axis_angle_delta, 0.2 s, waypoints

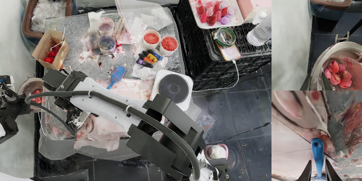R 284 82 22, 17 -13 -98, 65 76 2, 22. L 344 381 -44, 68 9 -73, 8 -100 -6, 17. Camera 118 1 682, 28 -8 -96, -10 -99 5

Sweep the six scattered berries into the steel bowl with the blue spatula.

right position: -0.4 -0.3 -0.4; rotation: -0.80 -0.10 0.59 2.5; gripper: 4.6
left position: -1.8 1.5 2.9; rotation: 0.92 -0.26 0.31 6.6; gripper: 0.1
